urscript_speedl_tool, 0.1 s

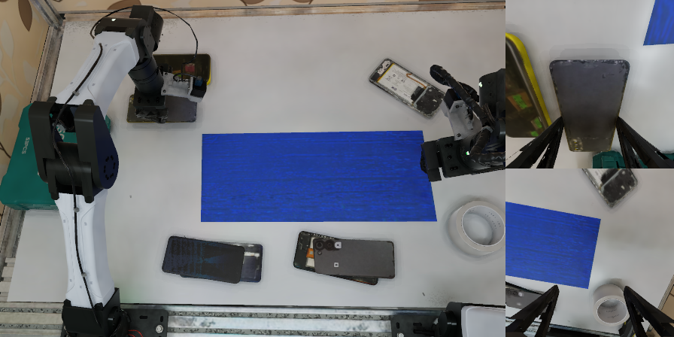R 316 727 293, -4 97 24, 99 0 16, 92. L -256 814 478, 0 100 1, -2 1 -100, 74. Camera 847, -6 93 37, 100 6 0

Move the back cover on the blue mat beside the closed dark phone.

speedl(in_tool([0.000, 0.000, 0.000, 0.00, 0.00, 0.00]), a=5) # right
rq_move(5) # right
speedl(in_tool([0.001, 0.006, 0.026, 0.00, 0.00, 0.00]), a=5) # left
rq_move(68) # left
